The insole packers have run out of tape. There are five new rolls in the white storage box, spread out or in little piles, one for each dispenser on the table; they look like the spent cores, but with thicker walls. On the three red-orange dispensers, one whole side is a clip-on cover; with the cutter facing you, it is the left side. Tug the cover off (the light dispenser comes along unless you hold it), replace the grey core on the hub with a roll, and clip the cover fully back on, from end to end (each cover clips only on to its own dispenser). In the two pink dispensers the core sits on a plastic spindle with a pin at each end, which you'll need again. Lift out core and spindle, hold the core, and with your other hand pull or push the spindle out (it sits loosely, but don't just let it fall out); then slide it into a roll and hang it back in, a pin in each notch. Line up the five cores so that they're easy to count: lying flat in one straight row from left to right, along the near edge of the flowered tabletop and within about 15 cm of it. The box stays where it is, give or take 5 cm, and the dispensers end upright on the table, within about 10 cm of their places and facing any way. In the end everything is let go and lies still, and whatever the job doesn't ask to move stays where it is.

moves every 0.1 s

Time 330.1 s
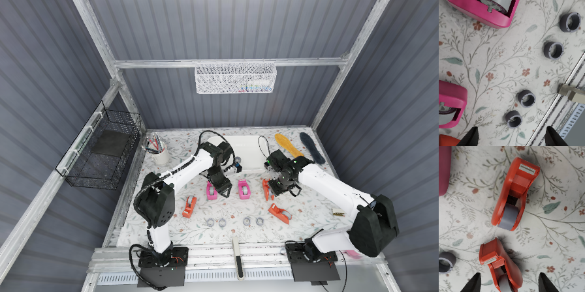C551 R563695342502599515593492535050 L502691336525594477548468418059

R490507540517525509500
R493505531514519508500
R494509526512517507500
R494509525512516506500
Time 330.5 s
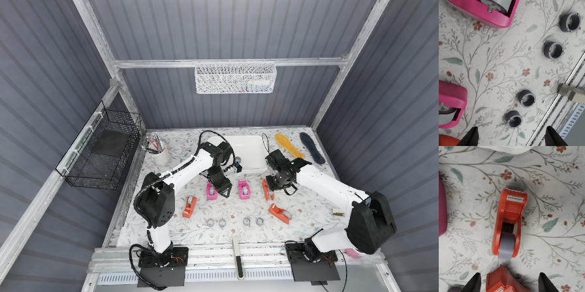C551 R562699349500597524598496518050 L502691336525594477548468418059

R495511524511515506500
R495509522510513505500
R496506519509510504500
R497505516508507503500
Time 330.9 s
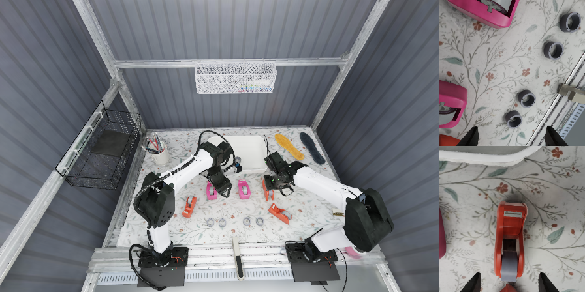C551 R561703352499596529600499508050 L502691336525594477548468418059

R498505513507505502500
R499506511506504502500
R499505510505504501500
R499504510505503501500
